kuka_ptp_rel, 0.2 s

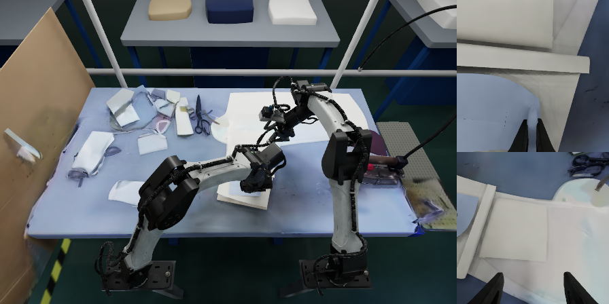R joints 8 140 130 -78 -42 -85, 464 -125 109, -5 67 -74, 100 7 -1, 61. L joints -55 122 92 -45 -2 -55, 276 -79 45, 19 -21 -96, -1 -98 21, 8. Camera -105 40 825, 56 -2 -83, -1 -100 1

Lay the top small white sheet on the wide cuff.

R: GRIP(61.8)
L: PTP_REL {A1 -0.01, A2 0.03, A3 0.08, A4 -0.15, A5 0.00, A6 -0.01}
L: GRIP(0.0)
